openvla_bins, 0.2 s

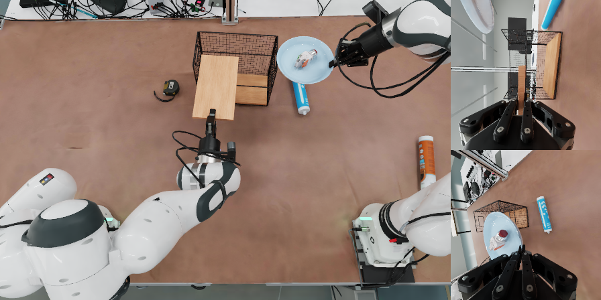R 344 -275 859, -52 20 83, 84 32 44, 4. L -46 -135 989, 7 -91 40, 1 40 92, 13. Camera 1038, -1 -35 -94

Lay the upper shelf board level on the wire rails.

128 128 128 128 128 128 0 128 128 128 128 128 128 1
